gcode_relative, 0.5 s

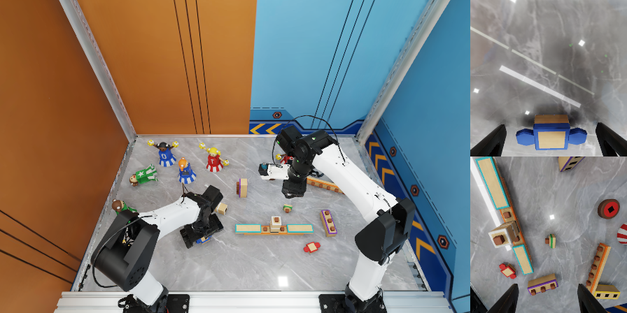R 317 -120 197, 11 6 -99, 97 -23 10, 62. L 220 177 18, 2 1 -100, 50 -86 0, 91. Camera -122 63 883, 64 0 -77, 0 -100 0

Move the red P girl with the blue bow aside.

T1 G91 G1 X0.0 Y0.0 Z0.0 A0.0 B0.0 C0.0 S62.0
T2 G91 G1 X-10.8 Y4.9 Z24.9 A1.2 B2.3 C-0.2 S93.3
